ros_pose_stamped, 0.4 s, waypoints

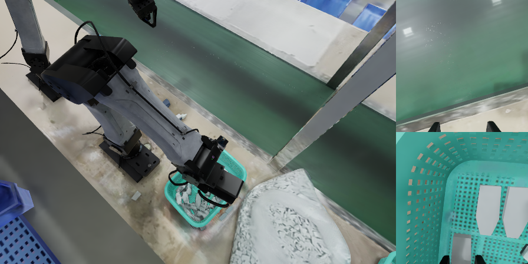R 83 -443 21, 20 13 -97, 3 -99 -13, 23. L 351 8 170, 23 -6 -97, -31 -95 -2, 41. Camera -54 -553 645, 34 29 -89, 65 -76 0
right_pose: {position: {x: 0.0831, y: -0.4435, z: 0.0212}, orientation: {x: -0.993, y: -0.008, z: -0.102, w: 0.066}}
right_gripper: {position: 0.0226}
left_pose: {position: {x: 0.3507, y: 0.0076, z: 0.1697}, orientation: {x: 0.980, y: -0.159, z: 0.121, w: 0.012}}
left_gripper: {position: 0.0411}

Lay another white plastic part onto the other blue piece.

right_pose: {position: {x: 0.0844, y: -0.4408, z: 0.0170}, orientation: {x: -0.992, y: -0.002, z: -0.103, w: 0.066}}
left_pose: {position: {x: 0.3509, y: 0.0075, z: 0.1697}, orientation: {x: 0.980, y: -0.159, z: 0.121, w: 0.012}}
left_gripper: {position: 0.0423}
